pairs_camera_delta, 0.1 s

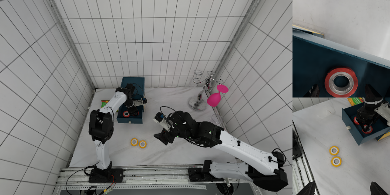R 67 168 628, -65 14 74, 49 -67 56, 78. L -81 103 905, 29 55 78, 28 73 -62, 64. Camera 875, -1 -64 -76

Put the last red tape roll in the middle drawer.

R: position x=+0 y=+0 z=+0 rotation rx=-0.1 ry=+0.0 rz=-0.2 grip=+1 | L: position x=-3 y=-15 z=-31 rotation rx=-1.3 ry=-0.7 rz=-0.7 grip=+1
